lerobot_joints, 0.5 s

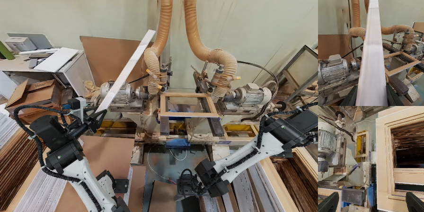R joints -65 74 102 -74 0 34, 131 -516 383, 30 -62 -72, -92 1 -39, 94. L joints 44 44 67 -35 73 7, 219 234 440, 87 -48 -5, -48 -87 7, 40. Camera -111 -9 849, 66 -2 -75, 1 -100 3
{"right_j1.pos": -64.7, "right_j2.pos": 73.7, "right_j3.pos": 101.9, "right_j4.pos": -74.3, "right_j5.pos": -0.3, "right_j6.pos": 34.2, "right_grip.pos": 100, "left_j1.pos": 44.3, "left_j2.pos": 43.6, "left_j3.pos": 67.3, "left_j4.pos": -34.6, "left_j5.pos": 73.2, "left_j6.pos": 6.6, "left_grip.pos": 43}

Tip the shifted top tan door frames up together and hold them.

{"right_j1.pos": -64.7, "right_j2.pos": 73.7, "right_j3.pos": 101.9, "right_j4.pos": -74.3, "right_j5.pos": -0.3, "right_j6.pos": 34.2, "right_grip.pos": 100, "left_j1.pos": 20.3, "left_j2.pos": 42.6, "left_j3.pos": 62.8, "left_j4.pos": -19.4, "left_j5.pos": 59.1, "left_j6.pos": -0.9, "left_grip.pos": 0}
